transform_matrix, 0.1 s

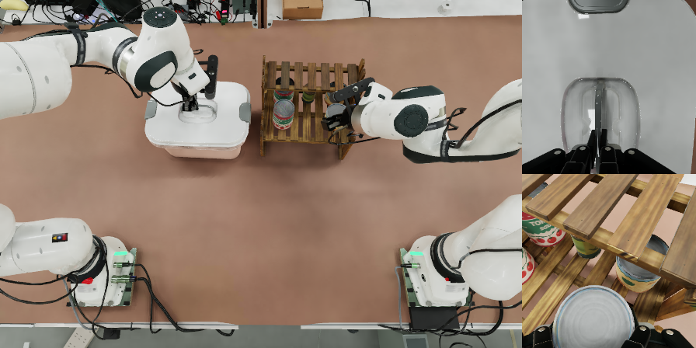R 418 -215 194, 51 25 -83, 45 -89 1, 67. L 452 225 208, 0 1 -100, -100 4 0, 8. Camera -78 6 1063, 33 1 -94, 0 -100 -1
right matrix: 0.736 0.449 0.507 0.418 0.373 -0.893 0.250 -0.215 0.565 0.005 -0.825 0.194; gripper: 0.067
left matrix: -0.045 -0.999 0.001 0.452 -0.999 0.045 0.005 0.225 -0.006 -0.001 -1.000 0.208; gripper: 0.008

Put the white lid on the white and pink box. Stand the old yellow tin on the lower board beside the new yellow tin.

right matrix: 0.734 0.447 0.511 0.416 0.369 -0.894 0.253 -0.217 0.570 0.003 -0.821 0.197; gripper: 0.026
left matrix: -0.079 -0.997 0.001 0.454 -0.997 0.079 -0.003 0.225 0.003 -0.001 -1.000 0.202; gripper: 0.000
